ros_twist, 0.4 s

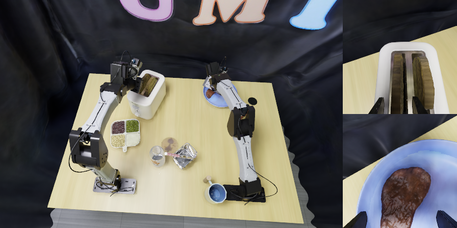R 590 -195 58, 48 -22 -85, -49 -87 -5, 83. L 472 228 237, 71 -27 -65, -36 -93 0, 35. Camera -100 44 1002, 46 1 -89, 6 -100 1

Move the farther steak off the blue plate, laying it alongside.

right_twist: {linear: {x: 0.000, y: 0.001, z: 0.000}, angular: {x: 0.00, y: 0.00, z: 0.00}}
right_gripper: {position: 0.084}
left_twist: {linear: {x: 0.000, y: 0.000, z: 0.000}, angular: {x: 0.00, y: 0.00, z: 0.00}}
left_gripper: {position: 0.034}
